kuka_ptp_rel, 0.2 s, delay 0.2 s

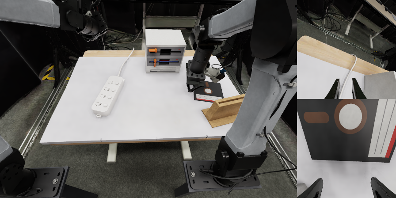R joints 1 111 74 -49 0 103, 363 -272 33, 7 0 -100, -98 20 -6, 79. L joints -20 109 82 -4 -12 -40, 533 121 195, 86 -9 -51, 18 -87 46, 21. Camera -70 -50 465, 63 -5 -78, -5 -100 2

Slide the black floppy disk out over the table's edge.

R: PTP_REL {A1 0.08, A2 0.13, A3 0.13, A4 -0.23, A5 0.06, A6 -0.30}
R: GRIP(79.7)
L: GRIP(21.8)
